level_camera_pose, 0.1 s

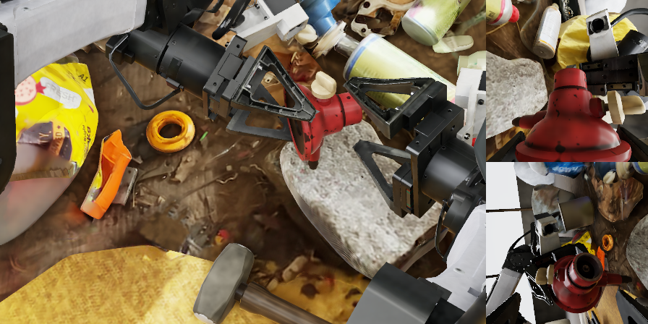R 56 578 355, -70 18 69, 11 98 -14, 92. L -10 599 372, 84 28 -46, 14 -94 -31, 85. Camera 781, -9 87 48, 99 10 0
R514644339430518569511598486092 L498650343584528454514406469085

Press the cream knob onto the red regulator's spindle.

R511645341431520569512598483091 L498650343584528454515406471043
